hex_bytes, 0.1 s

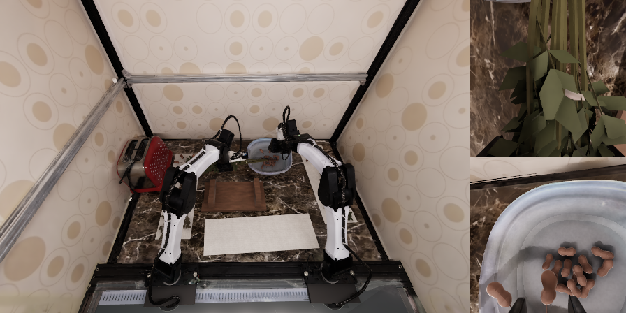R 203 755 685, -30 78 55, 95 30 9, 34. L -41 783 608, 12 91 40, 13 39 -91, 74. Camera 896, 0 77 64, 100 0 0

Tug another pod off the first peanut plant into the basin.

7F881084A7F47FD7FFA0D800800800800800800558
